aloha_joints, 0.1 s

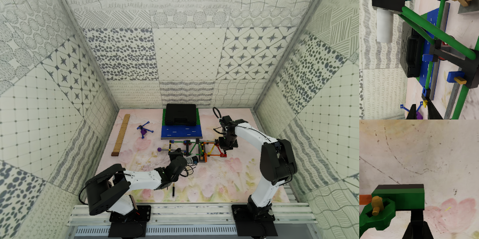R joints 15 103 76 -60 1 18, 327 -222 80, 2 -1 -100, -5 -100 0, 10. L joints -59 86 31 26 -45 58, 291 59 130, 92 -17 -36, -38 -14 -91, 13. Camera -99 53 877, 64 0 -77, -1 -100 -1
[-1.024, 1.498, 0.546, 0.456, -0.777, 1.004, 0.14, 0.262, 1.803, 1.330, -1.052, 0.012, 0.306, 0.11]

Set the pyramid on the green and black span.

[-0.832, 1.518, 0.491, 0.583, -0.884, 0.815, 0.19, 0.262, 1.803, 1.330, -1.052, 0.012, 0.306, 0.00]
